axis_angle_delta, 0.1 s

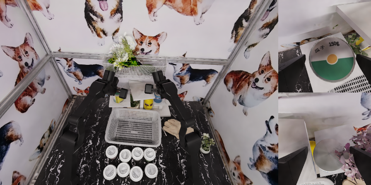R 535 -152 261, 69 -8 -72, -11 -99 0, 72. L 526 130 248, 63 -21 -74, -31 -95 0, 86. Camera -91 -11 893, 69 -1 -72, 1 -100 3

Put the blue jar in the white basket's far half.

right position: 0.0 0.0 -0.5; rotation: 0.08 0.80 0.59 0.8; gripper: 7.3
left position: 0.1 0.0 -0.5; rotation: -0.81 -0.59 -0.02 0.2
